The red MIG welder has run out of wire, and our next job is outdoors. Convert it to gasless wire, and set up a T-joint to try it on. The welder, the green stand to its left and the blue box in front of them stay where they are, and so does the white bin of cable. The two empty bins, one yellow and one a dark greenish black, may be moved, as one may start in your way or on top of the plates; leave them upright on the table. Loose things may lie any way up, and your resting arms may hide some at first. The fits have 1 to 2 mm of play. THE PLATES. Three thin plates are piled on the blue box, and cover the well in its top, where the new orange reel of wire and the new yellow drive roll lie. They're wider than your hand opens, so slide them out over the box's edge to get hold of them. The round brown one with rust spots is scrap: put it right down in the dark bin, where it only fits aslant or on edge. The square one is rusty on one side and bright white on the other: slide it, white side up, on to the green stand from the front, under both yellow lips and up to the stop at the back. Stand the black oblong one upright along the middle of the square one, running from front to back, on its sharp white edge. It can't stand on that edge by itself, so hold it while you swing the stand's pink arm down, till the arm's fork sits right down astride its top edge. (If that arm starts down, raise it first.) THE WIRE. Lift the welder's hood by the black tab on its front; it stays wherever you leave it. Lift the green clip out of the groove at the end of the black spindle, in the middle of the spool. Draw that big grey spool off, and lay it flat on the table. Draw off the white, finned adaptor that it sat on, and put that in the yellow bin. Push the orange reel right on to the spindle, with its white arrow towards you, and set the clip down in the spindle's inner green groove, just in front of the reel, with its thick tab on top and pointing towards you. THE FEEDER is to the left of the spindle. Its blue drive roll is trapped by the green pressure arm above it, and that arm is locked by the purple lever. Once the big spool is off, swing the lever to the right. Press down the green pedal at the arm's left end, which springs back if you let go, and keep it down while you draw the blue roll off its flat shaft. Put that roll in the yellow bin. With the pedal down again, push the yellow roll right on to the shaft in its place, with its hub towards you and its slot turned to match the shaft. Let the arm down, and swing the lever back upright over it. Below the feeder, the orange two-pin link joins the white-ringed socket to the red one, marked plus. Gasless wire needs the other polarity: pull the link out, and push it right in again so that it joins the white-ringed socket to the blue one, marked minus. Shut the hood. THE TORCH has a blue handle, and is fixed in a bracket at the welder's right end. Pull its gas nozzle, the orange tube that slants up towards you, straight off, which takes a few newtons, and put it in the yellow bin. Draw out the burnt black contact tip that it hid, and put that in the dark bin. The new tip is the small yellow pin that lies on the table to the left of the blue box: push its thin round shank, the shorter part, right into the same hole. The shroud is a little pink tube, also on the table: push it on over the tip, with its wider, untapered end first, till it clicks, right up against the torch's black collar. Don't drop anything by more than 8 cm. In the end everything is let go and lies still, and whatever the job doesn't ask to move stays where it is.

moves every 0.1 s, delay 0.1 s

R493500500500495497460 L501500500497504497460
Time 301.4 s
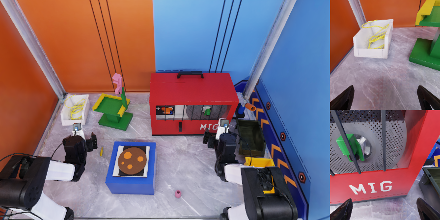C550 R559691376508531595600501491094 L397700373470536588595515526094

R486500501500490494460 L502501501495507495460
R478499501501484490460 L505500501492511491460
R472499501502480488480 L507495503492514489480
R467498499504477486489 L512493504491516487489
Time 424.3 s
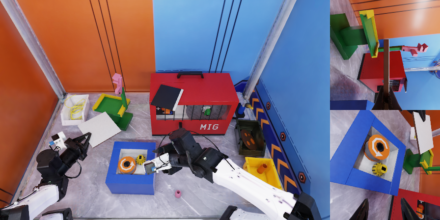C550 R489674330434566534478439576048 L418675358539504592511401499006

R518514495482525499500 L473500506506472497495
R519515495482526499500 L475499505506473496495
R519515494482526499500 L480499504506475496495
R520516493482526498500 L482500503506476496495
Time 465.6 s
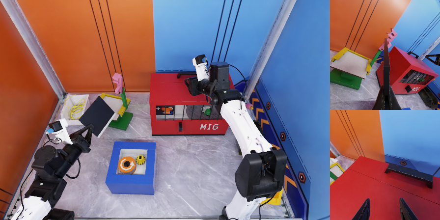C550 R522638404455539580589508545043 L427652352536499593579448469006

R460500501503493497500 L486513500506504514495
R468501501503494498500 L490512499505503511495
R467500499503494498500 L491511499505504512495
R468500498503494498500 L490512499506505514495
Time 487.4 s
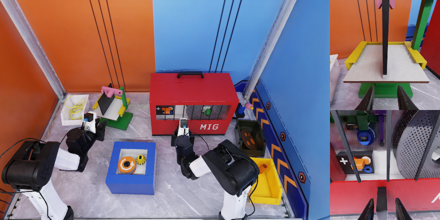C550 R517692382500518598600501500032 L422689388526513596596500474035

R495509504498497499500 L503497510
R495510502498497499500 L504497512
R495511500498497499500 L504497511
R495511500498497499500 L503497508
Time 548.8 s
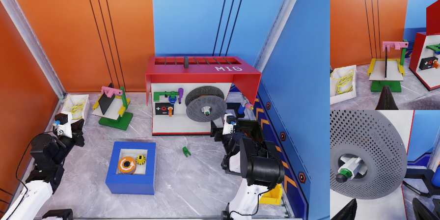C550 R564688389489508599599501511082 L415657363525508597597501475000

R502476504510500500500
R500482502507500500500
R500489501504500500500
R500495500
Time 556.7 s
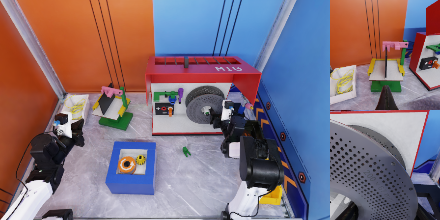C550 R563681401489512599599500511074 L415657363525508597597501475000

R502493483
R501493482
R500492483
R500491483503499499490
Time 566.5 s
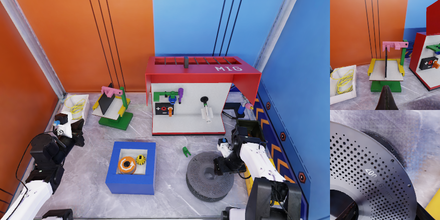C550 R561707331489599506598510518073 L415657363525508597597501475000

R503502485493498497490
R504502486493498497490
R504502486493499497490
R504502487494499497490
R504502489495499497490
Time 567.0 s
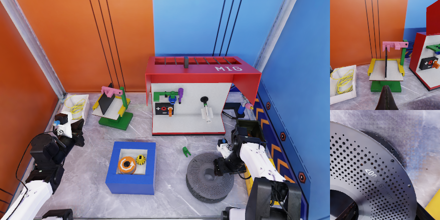C550 R561707330489599505598510518073 L415657363525508597597501475000

R504502490495499497490
R504502491496499497490
R504502491496499497490
R504502491496499497490
R504501492496499497490
R504501492496500498490
R504501493497500498490
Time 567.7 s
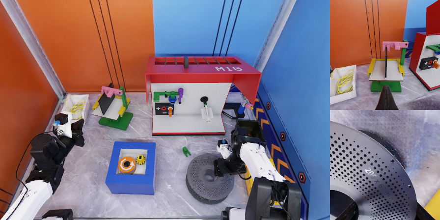C550 R561707329489599503598510519073 L415657363525508597597501475000

R503501495497500498490
R503501496
R503501497
R503501497
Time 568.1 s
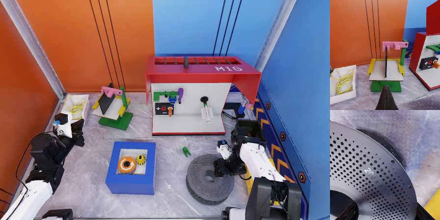C550 R561707328489599502598510519073 L415657363525508597597501475000

R503501497
R503501497
R503501498
R503501498
R503501498
R503501498
R503501498
R503501498
R503501498499500498514
R503501498499500498511
R501500501501501500508
R493494516508503505500
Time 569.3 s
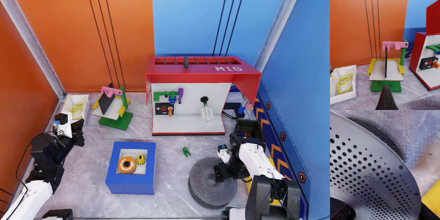C550 R565709323497600492598504521084 L415657363525508597597501475000

R489493523511504508500
R489493522511504508500
R490487521510504508500
R489482518509503507500
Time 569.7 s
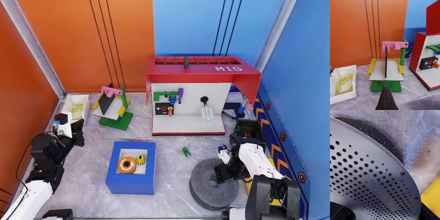C550 R565709323499600493598503522084 L415657363525508597597501475000

R490478513507502507500
R490478506504502506500
R490478503502502506500
R490479501501501506500
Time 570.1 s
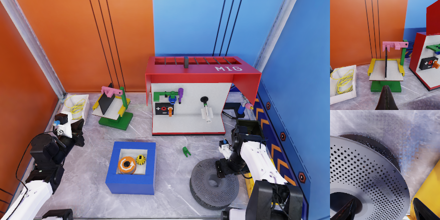C550 R565703327498600499598502521084 L415657363525508597597501475000

R490479500500501507500
R490479499500501507500
R489481509505500506500
R488483517509500505500
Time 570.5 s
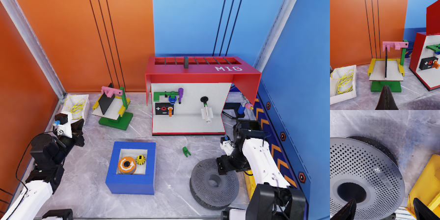C550 R565697328498600500598502521084 L415657363525508597597501475000

R487486531516499504500
R486488543521499504500
R487491541520499504500
R486490547523499504500
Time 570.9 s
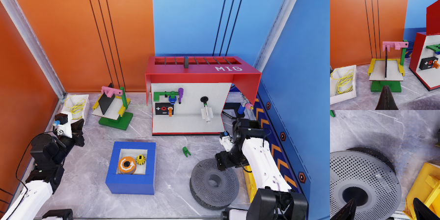C550 R564694334499599510598499522084 L415657363525508597597501475000

R485490551526499504500
R486491542522499504500
R486492542523499504500
R486491544525498504500
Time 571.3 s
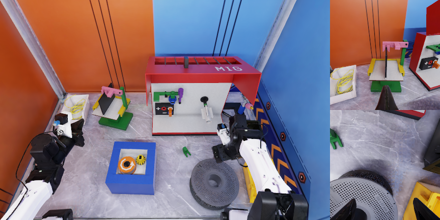C550 R562692344499596529597494523084 L415657363525508597597501475000

R485489547528498504500
R485486549530498503500
R486484548531498503500
R486482546531498503500
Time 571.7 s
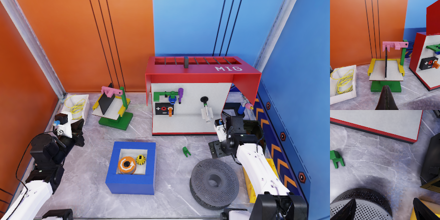C550 R559692352499590544597490523084 L415657363525508597597501475000

R487481543531498503500
R487479541531498503500
R487478537531499503500
R488476535531499503500
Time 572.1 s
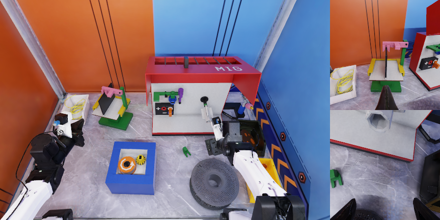C550 R556693361498577563596484522084 L415657363525508597597501475000

R489475532531499504500
R490473530531499504500
R490472526530499504500
R489471524530498503500
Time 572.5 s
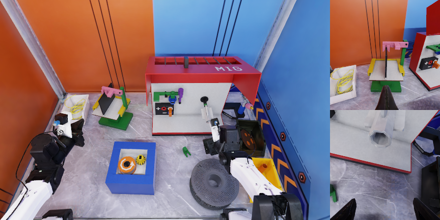C550 R555694366499564577596480519084 L415657363525508597597501475000

R490470521529498503500
R491471518529499504500
R491471516528499504500
R491473513527499504500
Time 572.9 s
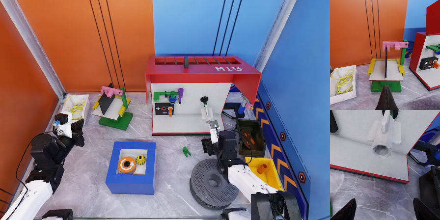C550 R554693368499550587596476514084 L415657363525508597597501475000

R491471512527499504500
R492469510527499504500
R492466509527498505500
R492465508527498505500
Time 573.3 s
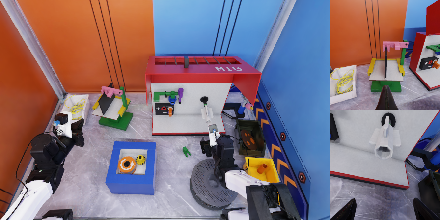C550 R553693369500539592596474511084 L415657363525508597597501475000

R491463507527498505500
R490463506526498505500
R489462505526498506500
R490461505526498506500
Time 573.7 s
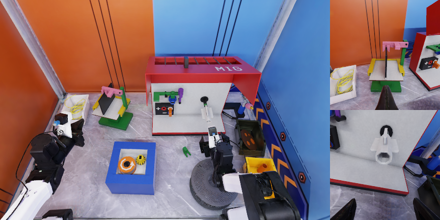C550 R552692370500525597596474506084 L415657363525508597597501475000

R490463505525497506500
R490463505524497506500
R491464503521497506500
R492466501518497505500
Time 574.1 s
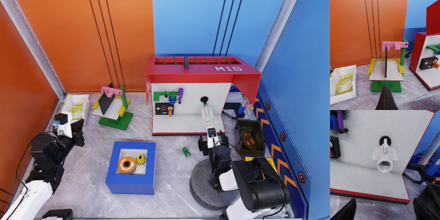C550 R551690372500515599597475503084 L415657363525508597597501475000

R494469499515497505500
R495475499512497504500
R494480498509496504500
R494482498508496504500
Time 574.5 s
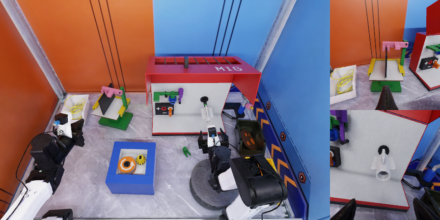C550 R550686372500506600597476501084 L415657363525508597597501475000

R494484499508497503500
R495484499507497502500
R496487500506497502500
R497492500504498501500
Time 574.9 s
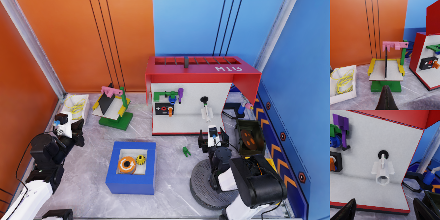C550 R550684372500502600598478501084 L415657363525508597597501475000

R499495500
hold
R501503500
R501504500
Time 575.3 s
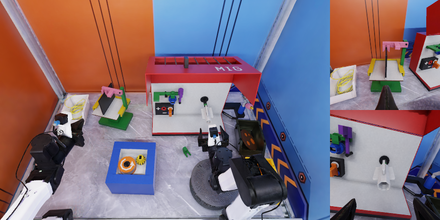C550 R549681372497498600598480502084 L415657363525508597597501475000

R501504500
hold
hold
hold
R501501511499501500460
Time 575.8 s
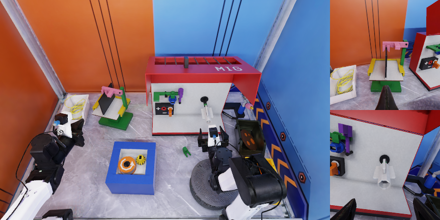C550 R549681372497498600598480502084 L415657363525508597597501475000

R501501520499501500460
R501499520499501501479
R501497521
R502498519
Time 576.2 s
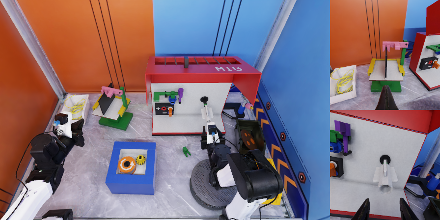C550 R548682376497499600598480502045 L415657363525508597597501475000

R501500520
R501501519
R501500513
R501499512
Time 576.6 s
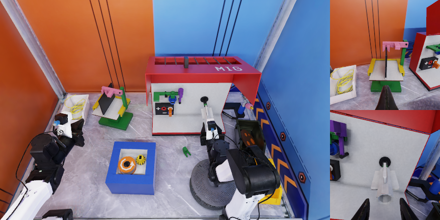C550 R548682380498499600598480502045 L415657363525508597597501475000

R501499512
R501499514500500501500
R502499514
R502499512
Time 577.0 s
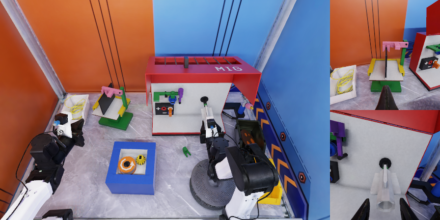C550 R548682383498499600598480502045 L415657363525508597597501475000

R501498509
R501498507
R501499506
R501499506
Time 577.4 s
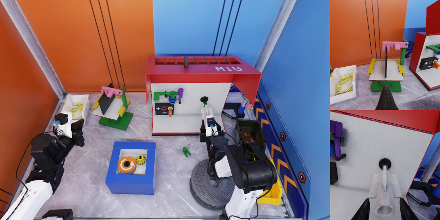C550 R548682384497499600598480502045 L415657363525508597597501475000

R501499505
R501498505
R501499504
R501500503
hold
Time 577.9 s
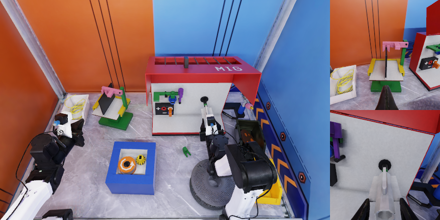C550 R548681385498499600598481502045 L415657363525508597597501475000

hold
R500500500499500501471
R500500500500500501471
R500499500500500500484
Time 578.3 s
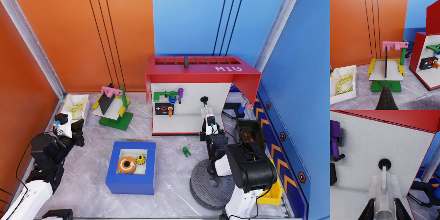C550 R548682386498500600598481502028 L415657363525508597597501475000

R500498500500500500491
R500498500500500500491
R501499500500500500491
R500499499
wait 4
R499499491
R498499483
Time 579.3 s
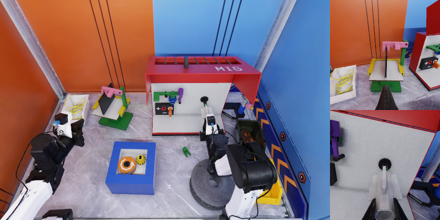C550 R548682386497500600598482502025 L415657363525508597597501475000

R499499475
R500499473
R500499480
R500499483
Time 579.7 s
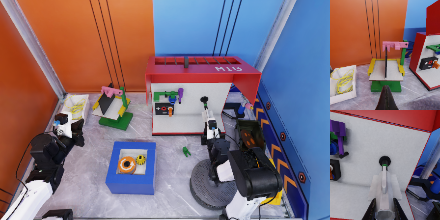C550 R549682380497501600598481503025 L415657363525508597597501475000

R500499485
R500499484
R500499485
R500499489
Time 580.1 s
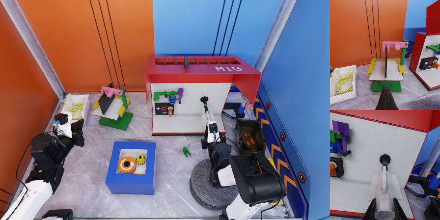C550 R549682375497501600598481503025 L415657363525508597597501475000

R500499490
R500497490
R500496488
R500495489503501501490
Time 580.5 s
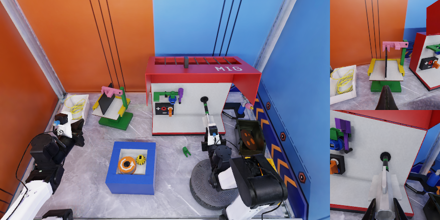C550 R549683373497502600598481504025 L415657363525508597597501475000

R501494492503501501490
R500494495503501501490
R500495496503501500490
R500496497
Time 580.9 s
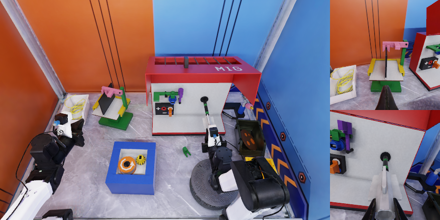C550 R549682371497502600598482503025 L415657363525508597597501475000

R500496497
R500496497
R500495498503500500490
R501495499
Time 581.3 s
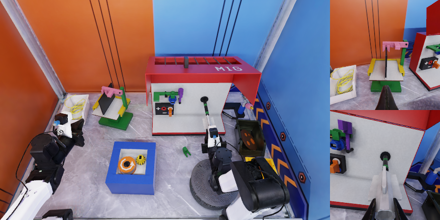C550 R548682371497502600598482503025 L415657363525508597597501475000

R500497500
hold
hold
R500503501
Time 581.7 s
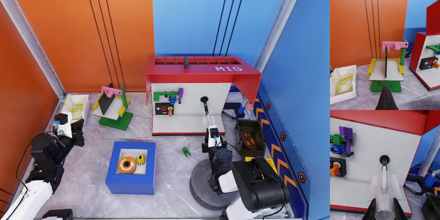C550 R548681371497498600598482502025 L415657363525508597597501475000

R500504501
R500504501
R500503500
R499502500
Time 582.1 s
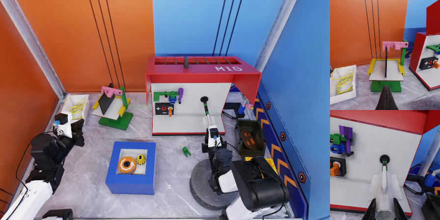C550 R548681371497499600598482502025 L415657363525508597597501475000

hold
hold
R503499490499501501490
R505498480499501502490
R512493479498503505490
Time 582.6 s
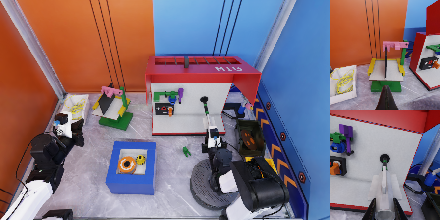C550 R549681370497499600598482502025 L415657363525508597597501475000

R517489485498505508490
R521491493496506510490
R524500496492507511490
R525506499489508512490
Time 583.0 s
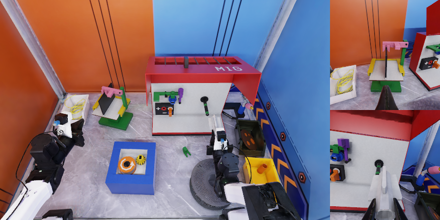C550 R552675364501495600599487499025 L415657363525508597597501475000

R525504501489508513490
R526499503490509513490
R527496503490510513490
R528497502490510512490
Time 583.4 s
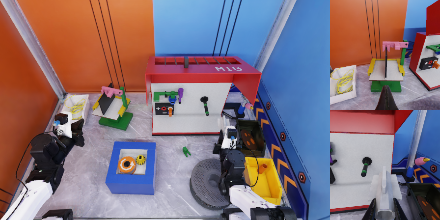C550 R562673363512504599599497488025 L415657363525508597597501475000

R529497500489511512490
R530498498488512512490
R530498496488512512490
R531498494488512512490
